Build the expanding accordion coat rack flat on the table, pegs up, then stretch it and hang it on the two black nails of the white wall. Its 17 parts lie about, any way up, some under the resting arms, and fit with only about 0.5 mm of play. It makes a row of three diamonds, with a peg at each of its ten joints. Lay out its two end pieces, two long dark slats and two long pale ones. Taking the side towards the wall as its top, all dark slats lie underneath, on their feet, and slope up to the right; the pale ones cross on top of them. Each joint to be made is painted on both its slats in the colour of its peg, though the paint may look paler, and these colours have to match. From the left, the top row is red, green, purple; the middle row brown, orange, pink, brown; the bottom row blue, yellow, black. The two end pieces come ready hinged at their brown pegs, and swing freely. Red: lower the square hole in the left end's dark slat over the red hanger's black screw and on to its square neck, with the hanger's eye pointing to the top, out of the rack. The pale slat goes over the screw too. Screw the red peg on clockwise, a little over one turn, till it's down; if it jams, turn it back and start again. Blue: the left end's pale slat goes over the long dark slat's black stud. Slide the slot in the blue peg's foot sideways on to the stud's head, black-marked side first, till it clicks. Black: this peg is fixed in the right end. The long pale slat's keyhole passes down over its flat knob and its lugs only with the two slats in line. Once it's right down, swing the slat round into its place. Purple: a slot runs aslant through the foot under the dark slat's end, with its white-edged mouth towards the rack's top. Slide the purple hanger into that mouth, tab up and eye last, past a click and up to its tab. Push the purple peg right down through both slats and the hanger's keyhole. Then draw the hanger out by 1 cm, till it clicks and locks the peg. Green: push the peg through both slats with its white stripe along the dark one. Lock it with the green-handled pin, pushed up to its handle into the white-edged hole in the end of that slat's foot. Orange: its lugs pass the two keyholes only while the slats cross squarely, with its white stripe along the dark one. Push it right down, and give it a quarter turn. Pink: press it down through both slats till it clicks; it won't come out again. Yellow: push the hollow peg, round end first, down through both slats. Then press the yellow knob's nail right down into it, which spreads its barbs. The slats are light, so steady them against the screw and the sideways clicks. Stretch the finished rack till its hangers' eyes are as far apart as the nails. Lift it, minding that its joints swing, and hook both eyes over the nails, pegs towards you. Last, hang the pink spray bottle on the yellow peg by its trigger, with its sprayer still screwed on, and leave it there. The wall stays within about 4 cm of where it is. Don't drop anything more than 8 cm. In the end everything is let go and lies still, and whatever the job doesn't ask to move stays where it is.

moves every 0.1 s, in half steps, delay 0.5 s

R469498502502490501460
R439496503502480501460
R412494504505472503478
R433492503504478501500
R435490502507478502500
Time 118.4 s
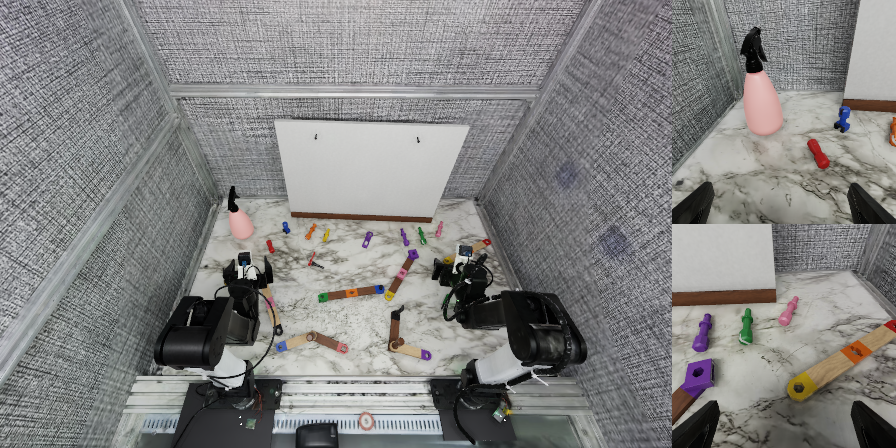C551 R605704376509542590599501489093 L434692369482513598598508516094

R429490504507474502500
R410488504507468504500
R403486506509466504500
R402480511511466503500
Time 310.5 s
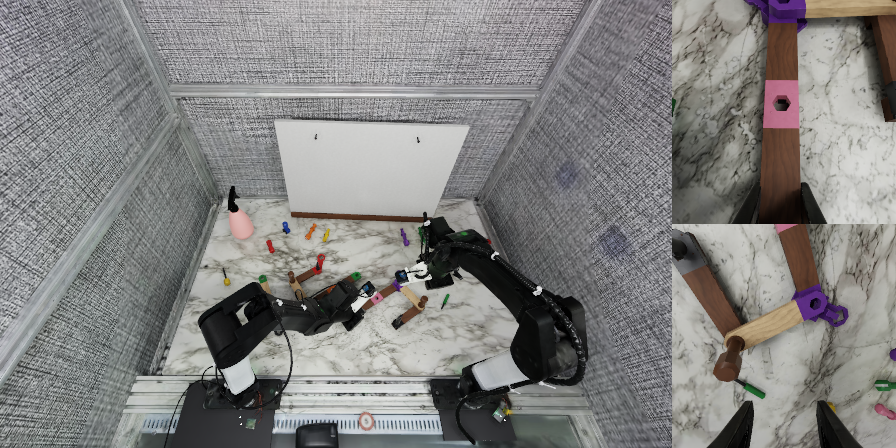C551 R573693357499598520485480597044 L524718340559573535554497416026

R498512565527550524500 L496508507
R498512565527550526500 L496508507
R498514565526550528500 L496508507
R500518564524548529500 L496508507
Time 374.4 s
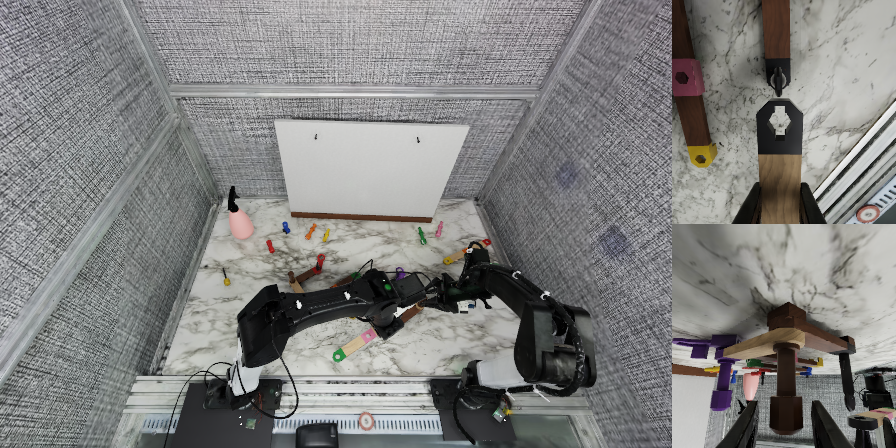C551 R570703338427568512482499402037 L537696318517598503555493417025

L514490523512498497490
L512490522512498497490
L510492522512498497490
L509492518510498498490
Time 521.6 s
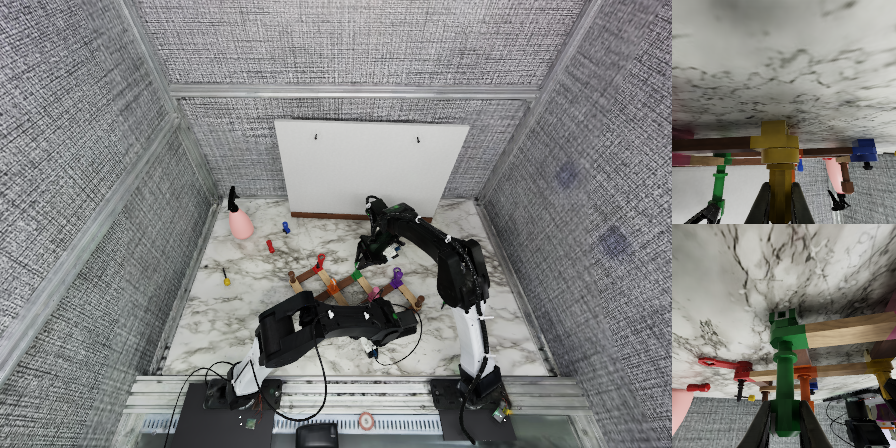C551 R523701366447582480533498406019 L516708335465573558412495452014

R507480488 L487484516513502509500
R508478490 L493458506513502509500
R504478493 L500432494510502508500
R501478496 L507412488509498502500
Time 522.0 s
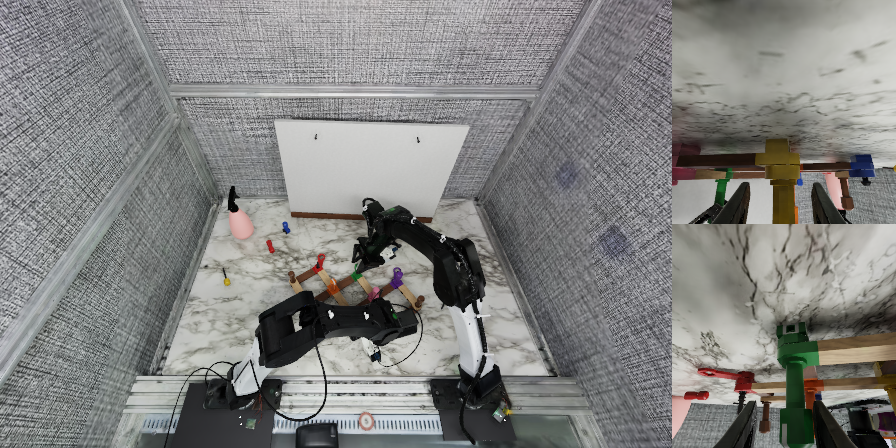C551 R522705367449584481534499406039 L518711333467579553413496451043

R500480498 L510402483507496496500
R498488500 L490406502507480488500
R498496500 L470408520505468480500
L461412535505460472500
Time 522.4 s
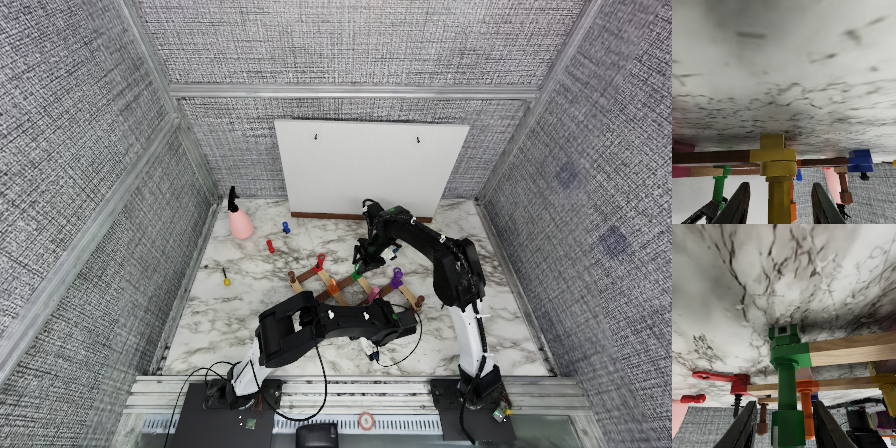C551 R522705365450584479534496406039 L516709333464576554413494452043

L457414542506454467500
L460420543506454466500
L465424540505454464500
L465428540505456464500
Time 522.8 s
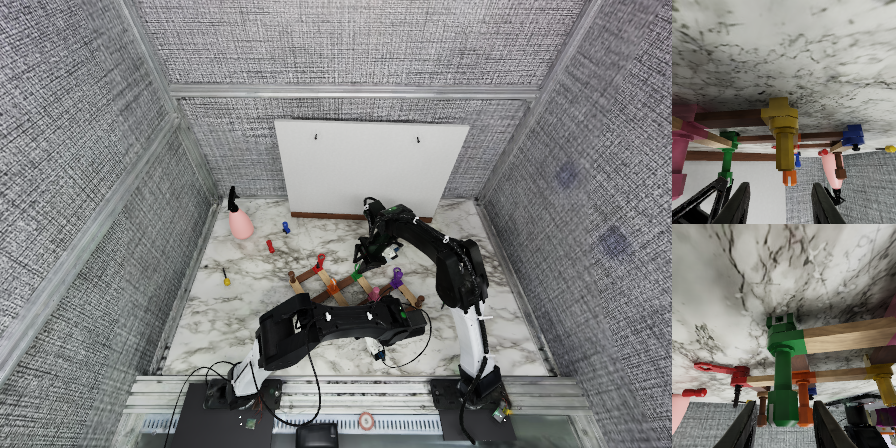C551 R522702365449584480534498406039 L519700332464576555414496449043

L465428540507456463500
L463430540507456463500
L463432542507454463500
L462436547509454463500
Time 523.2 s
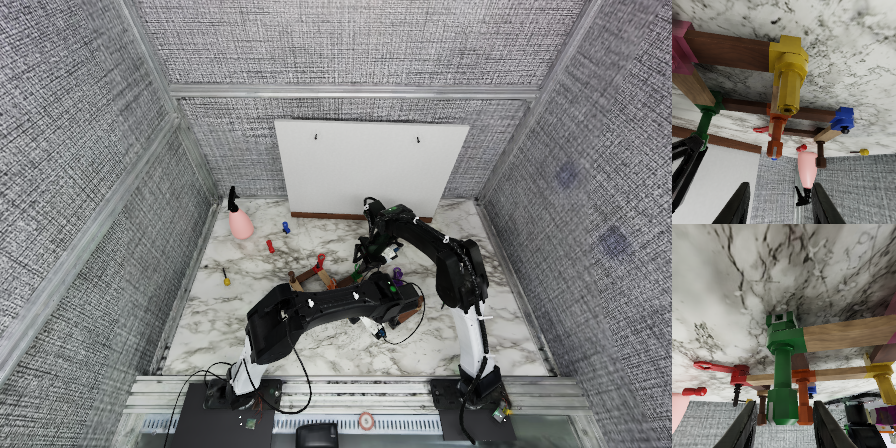C551 R522702365449583480534498406039 L511690340462580547430509429043

L462440547509454463500
L461446549511456462500
L463450551510456460500
L464454553512456460500
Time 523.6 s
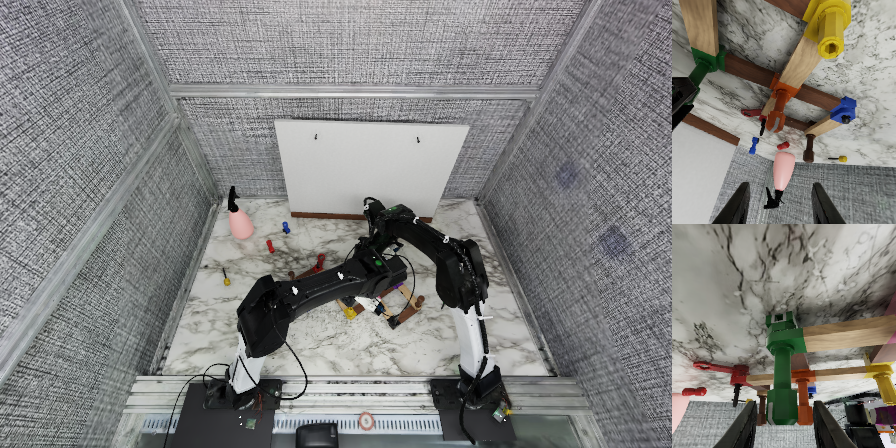C551 R522702365449583480534498406039 L505683348464584540449519416043

L467456556514454459500
L470460559516456459500
L473462563518456458500
R498502500506486492500 L474466567521456460500
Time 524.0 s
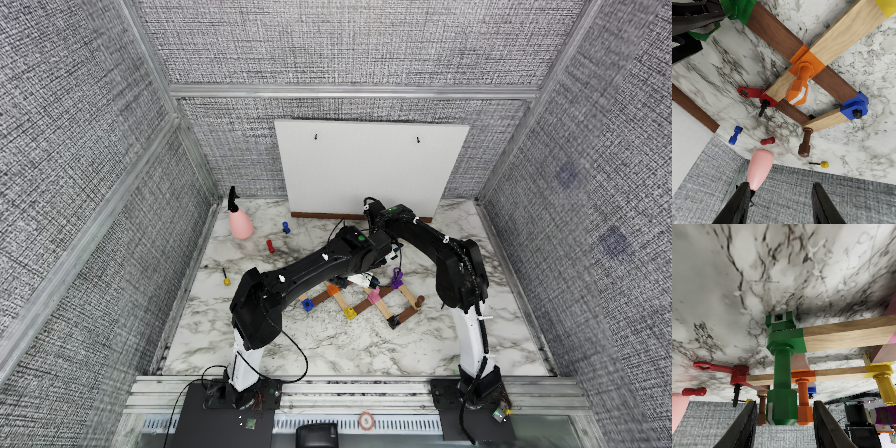C551 R522702365449583480534498406039 L498679357466588534473525407043

R498502499513474486500 L474468569521454460500
R500502500517464479500 L475470570521454460500
R501508498518456475500 L475474572521454460500
R507516494517454471500 L476482574519456462500
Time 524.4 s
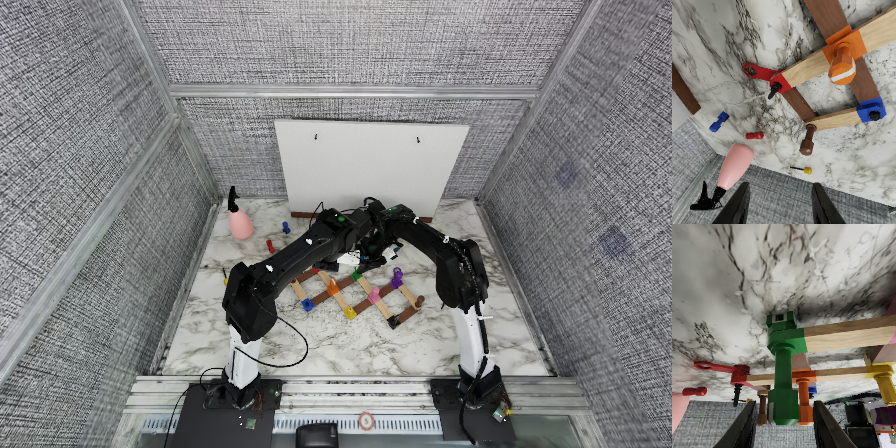C551 R522702365449583480534498406039 L489678365471591528499530404043

R515520494519454468500 L476488576518456464500
R519520495519454468500 L477490580518456464500
R518516497519454468500 L475490581520456464500
R515516500521454468500 L475490581520454464500
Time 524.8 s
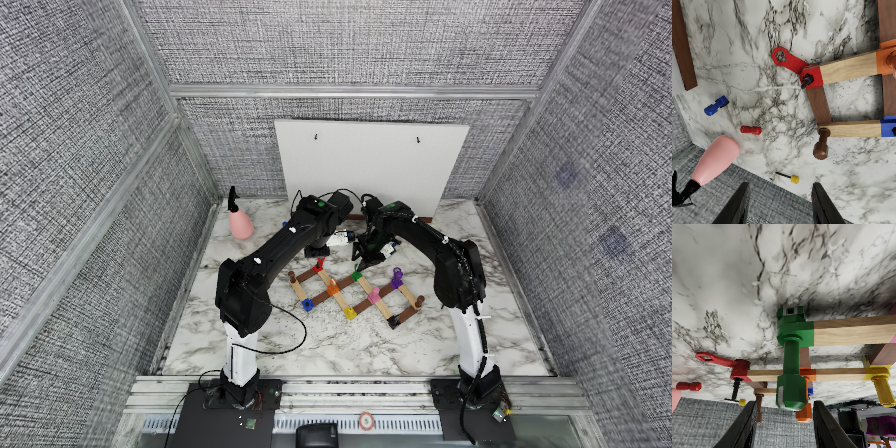C551 R521700366455587481545504411039 L482675373478593528526533409043

R515516500521454468500 L473492581522454463500
R516516500520454466500 L476498583522454463500
R516514504520452466500 L473504581522454463500
R516514506523452467500 L476510583524454465500
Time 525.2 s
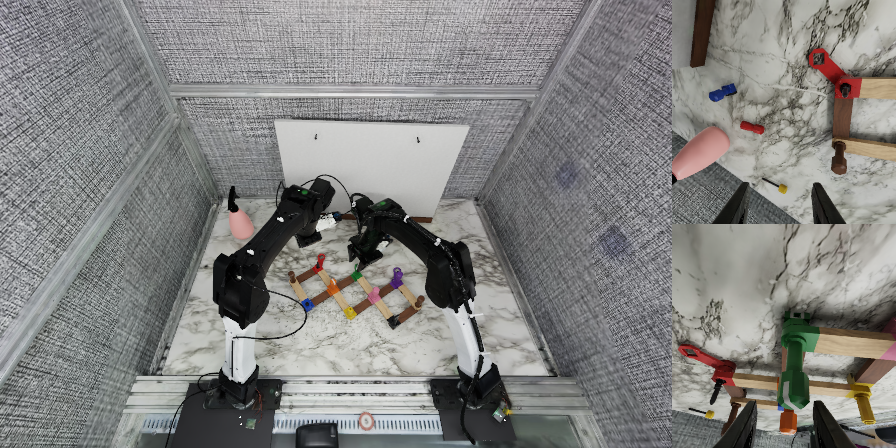C551 R522700366469593482563507423039 L475676383483595528550533420043

R517514508523452467500 L476512585524456465500
R516514506516466473500 L478518584526456464500
R516512506510478481500 L478526582526454464500
R515510509505488486500 L477534580526454464500
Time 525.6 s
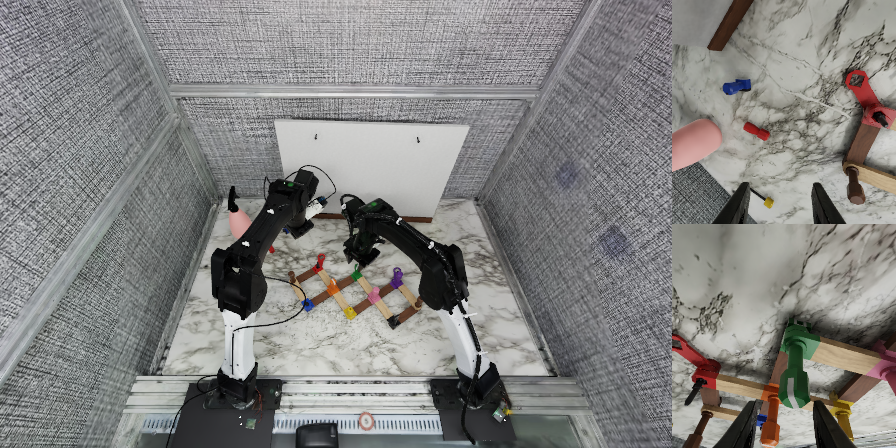C551 R522700366483598488579506439039 L468679391489595529571528436043

R514510507503494489500 L477538578524454465500
R512510507501496489500 L479534578525456467500
R510510506502496491500 L480528573526462471500
R507510504500496494500 L484518566525468475500
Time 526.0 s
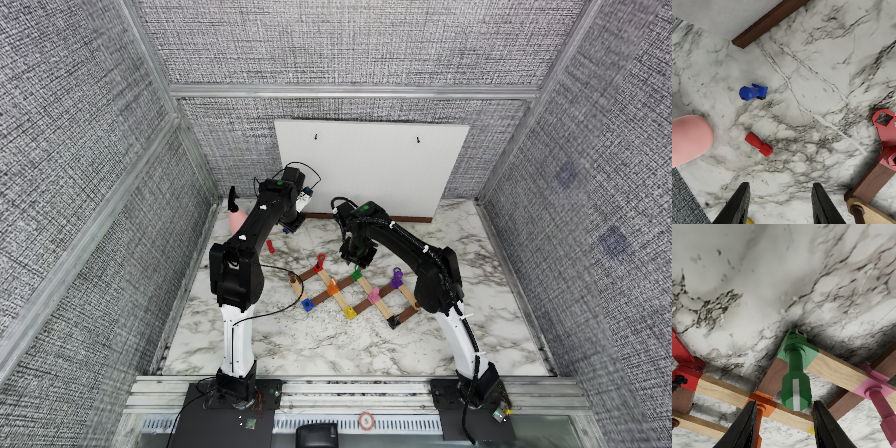C551 R523701366494600494589502454039 L462684400495594534587521456043

R505508503 L493504553522478480500
R502504501 L496500550520482482500
L495500545519484485500
L492504543517484485500
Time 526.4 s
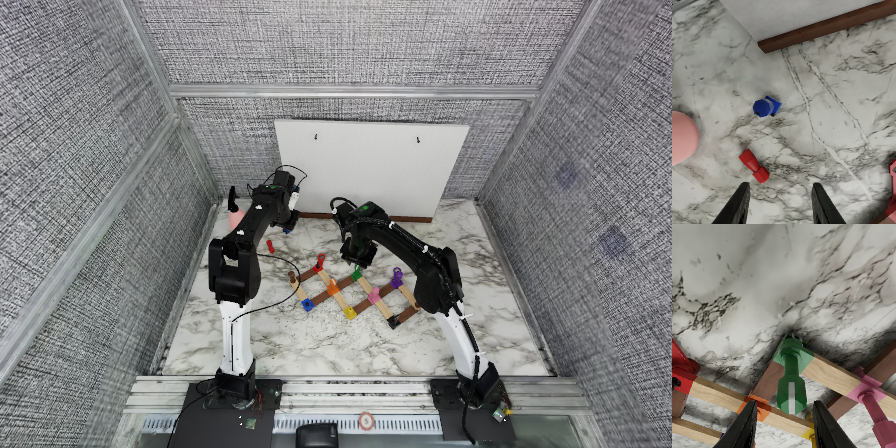C551 R524701367497600495589500455039 L457693407499592538597511477043

L490506540514484488500
L489504538514486488500
L491502537514486490500
L491498537516488490500
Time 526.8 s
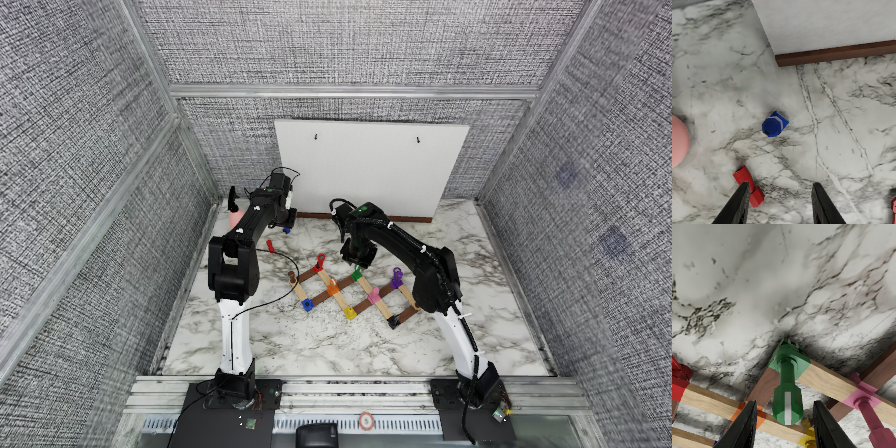C551 R525702367499600495590498457039 L456695411501591542599506486043

L492498535514490490500
L493498531513492493500
L496496526511494493500
L498492525511496495500
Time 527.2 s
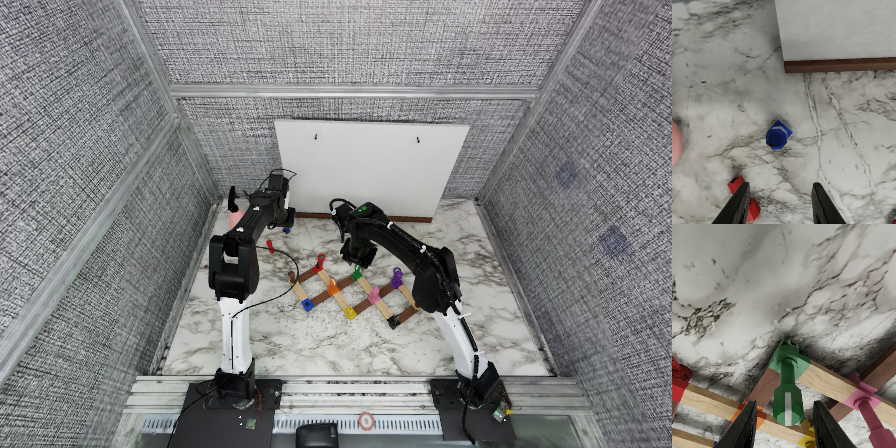C551 R525702367499600495590498457039 L455698413501590544600502493043

L498490523511498495500
L498490523512498497500
L498490523512498497500
L499492519510498498500
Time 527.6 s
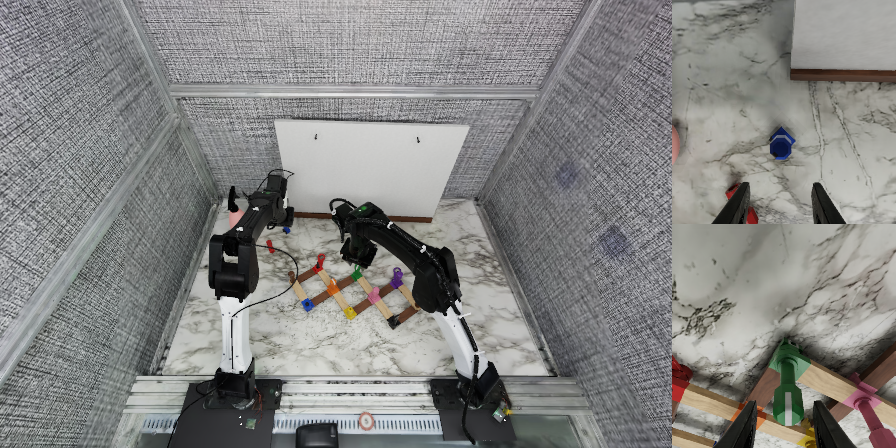C551 R525702367499600495590498457039 L454699415502589545600499497043

L499496513506498499500
L500498506
hold
hold
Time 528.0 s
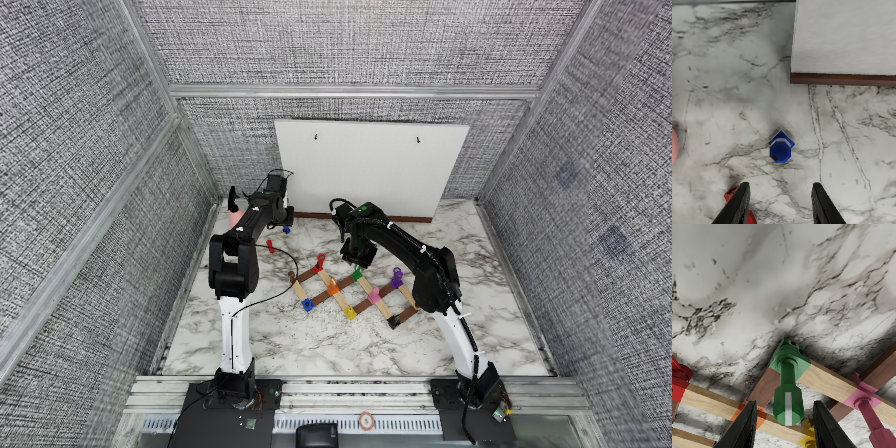C551 R525702367499600495590499457040 L454699416502588548600499498043

hold
hold
R502504501500500500495 L499520502500502500495
R505508503500502500495 L500536506500502500495
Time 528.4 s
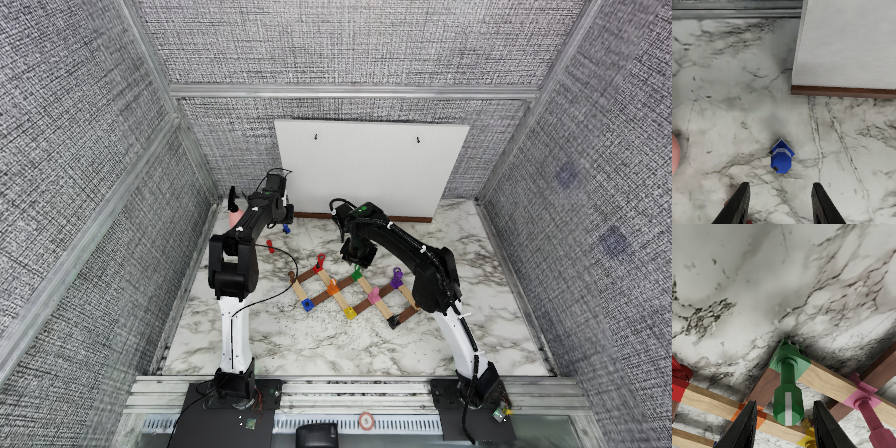C551 R525702367499600495590499457040 L454698418503586550600498499043

R505510503 L500544508
R504512501 L501542510
R506514499 L501530512
R506514499 L501518512
R504510499 L501514510
R504506501502498500500 L500512506
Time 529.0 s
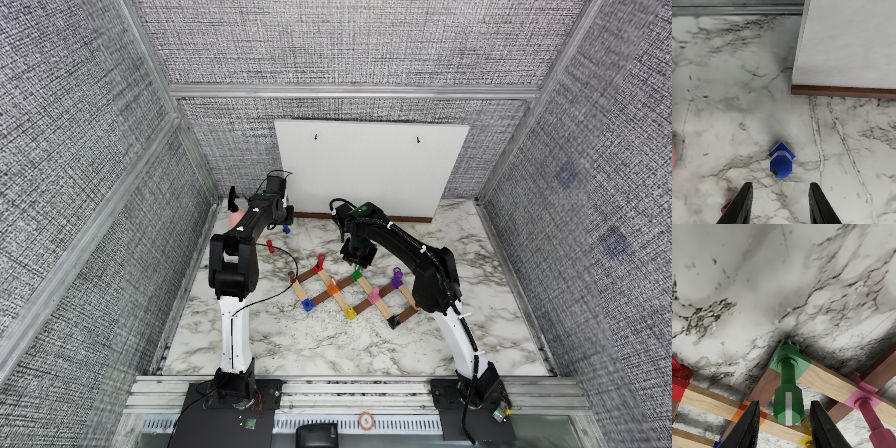C551 R524702367499600495590499457036 L454703418503587549600498499039

L500514506
L500516506
L500518506
R504498499 L499514504
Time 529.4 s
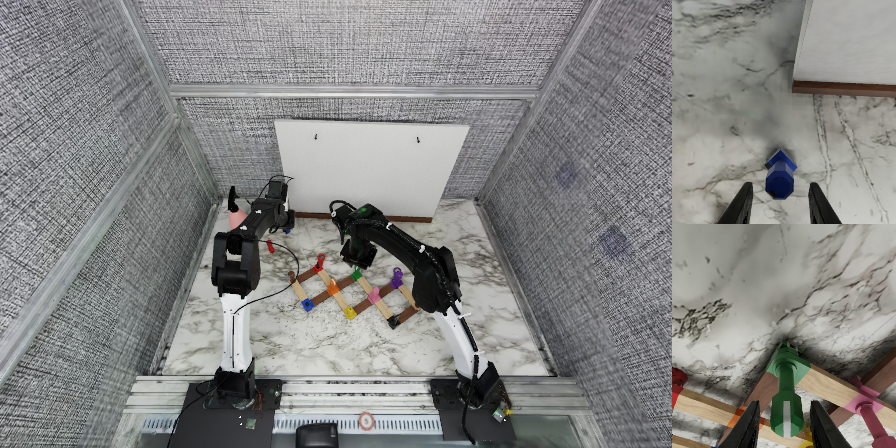C551 R525704367500600494590498457036 L454707419503587550600497499039

R504496501 L499508502
R500492502
R501490504
R501488504
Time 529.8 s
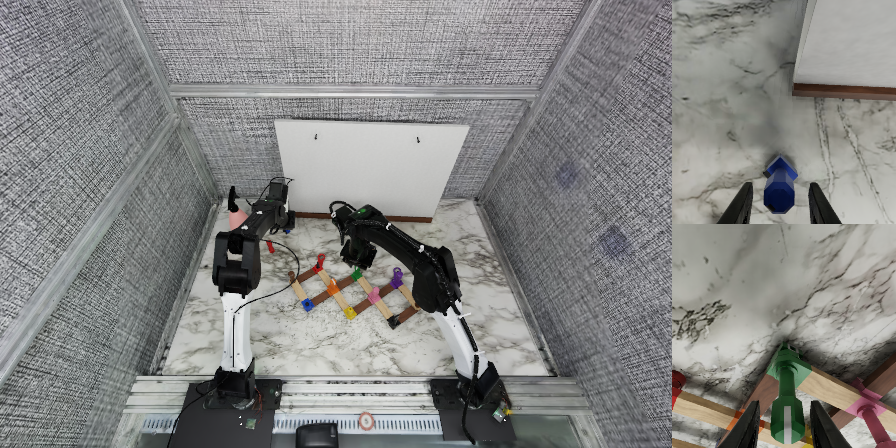C551 R525705367500600494590498457036 L454710420503587550600497499039

R500490502
R502490501
R500490502
R500494502
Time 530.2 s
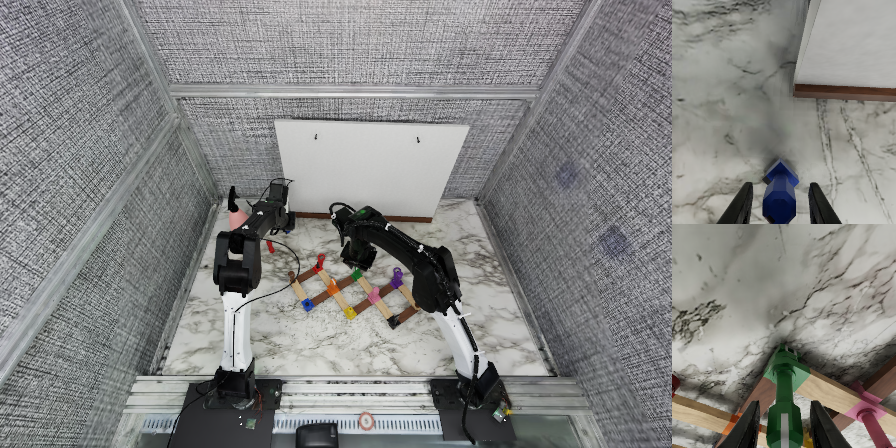C551 R525706367500600494590497457036 L454711421503586550600497499039

hold
hold
hold
R500502500498500500491 L500498500500502500491
R500502500498500500491 L500498500500502500491
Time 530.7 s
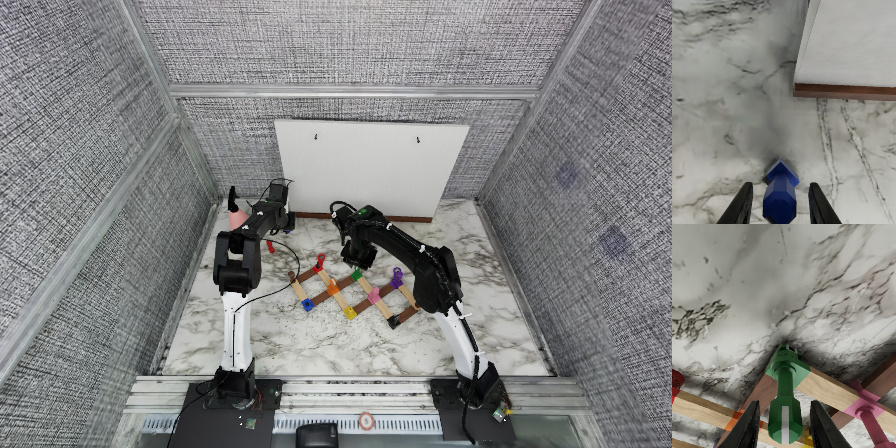C551 R525704367500600495591498458036 L454711421503587550600498498039

R500502500498502500482 L500498500500502500482
R500502500498502500483 L500498500500500500482
R500502500498500500486 L502498500500500500484
R500504498498500500487 L502498500500500500487
R500504498498500500492 L500498500500500500491
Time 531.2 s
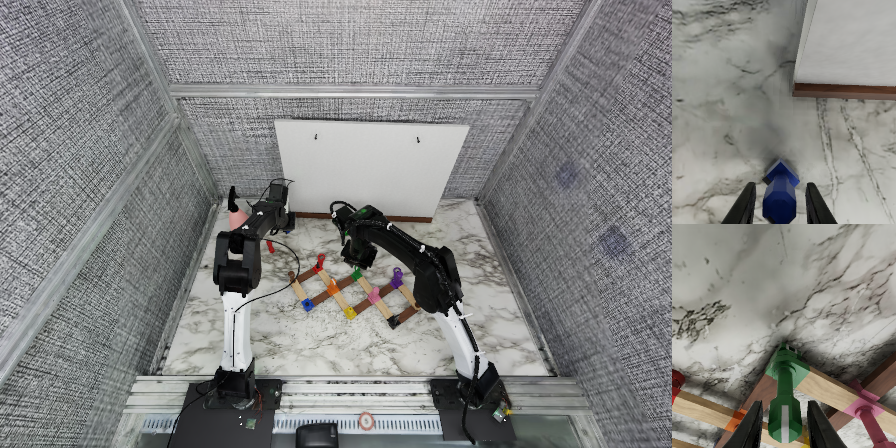C551 R525704367500600495591498458027 L454711421503587550600498498031

R500504498498500500492 L500498500500500500491
R500504498498500500492 L500498500500500500491
R500504498
R500504498
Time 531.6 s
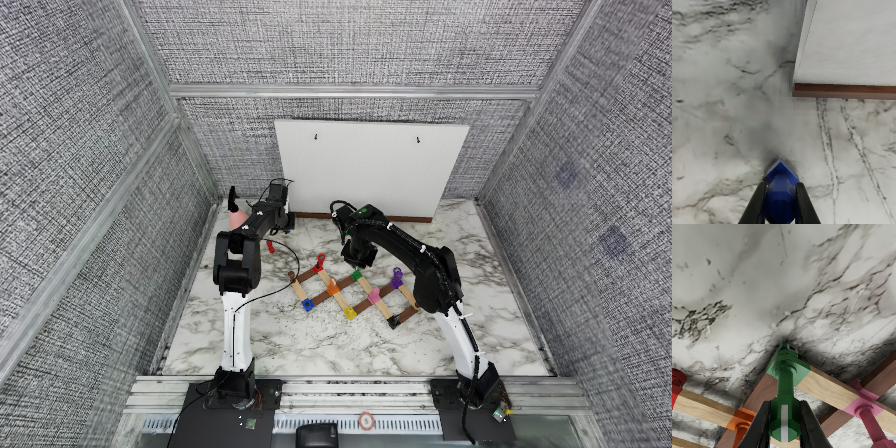C551 R525704367500600495591498457019 L453711421503587550600498497019

R500504498
R500504498
R500504498
R500504500
R500504500
R500504500
R500504500
R500504500
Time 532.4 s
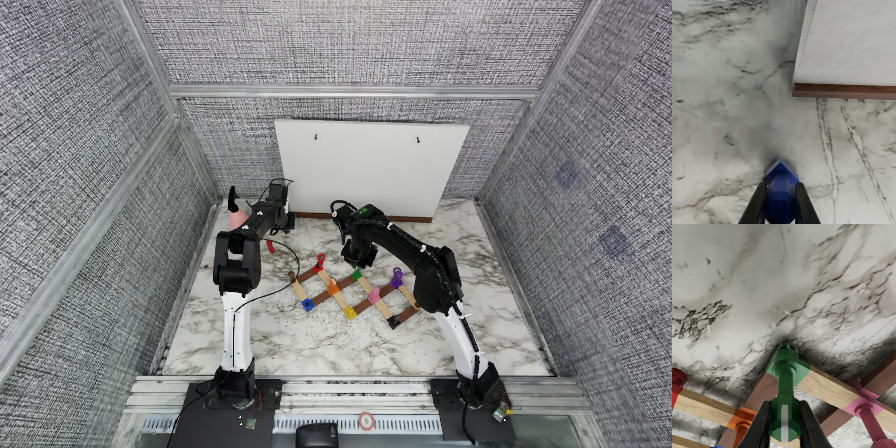C551 R525704367499600495590499457019 L453711421503587550600498497019

R500504500
hold
R500506500500502500490 L502472500
R500510500500504500490 L501446498
R500510500500512500490 L509422485
R500510500500522500490 L516406475502504500490
R500508500500526500490 L520402464
R500506500500530500490 L524388457506504499490
R500506500500530500490 L531382453510506498490
R500506500500530500490 L536388447508506498490
R500506500500532500490 L537406435506506499490
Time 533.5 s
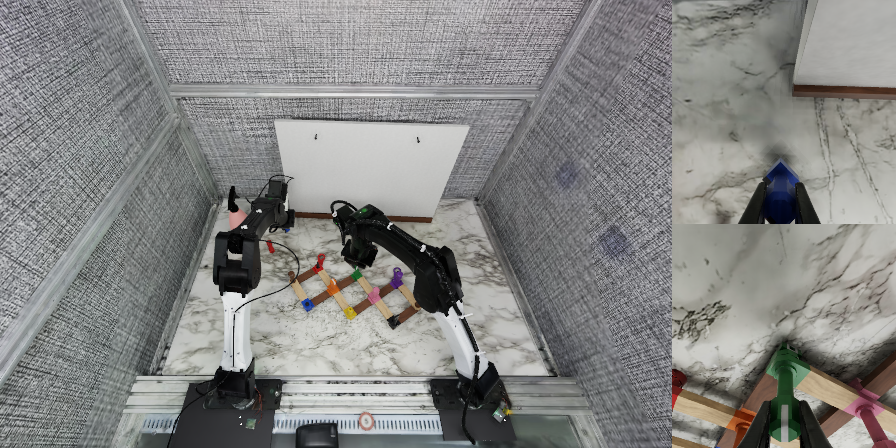C551 R525704367499600495589499455019 L453707419503588547600498497019

R500506498500532500490 L537424427
R500506500500532500490 L535436421500504500490
R500506500500532500490 L535442419
R500506500500534500490 L536448416502502500490
